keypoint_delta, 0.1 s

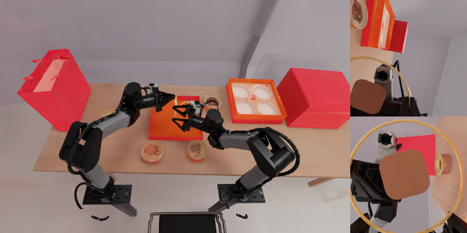R 17 696 483, -92 0 40, -1 100 -2, 92. L 6 642 544, 95 6 32, -1 -98 20, 3. Camera 909, 2 83 56, 100 -3 0

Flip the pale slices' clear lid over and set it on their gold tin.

R502499502501496500500505500 L500500500500505499500496501
